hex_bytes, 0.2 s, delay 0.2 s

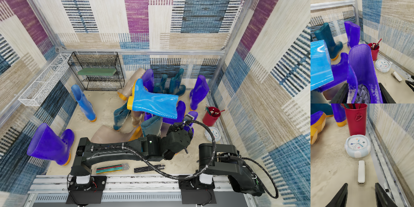R 404 780 253, 11 45 89, 99 1 -13, 44. L 148 543 311, 56 31 76, 80 3 -60, 44. Camera 868, 0 77 64, 100 -1 0

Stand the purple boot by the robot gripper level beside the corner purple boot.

80080080080080080083B8048147F4800800800FFF
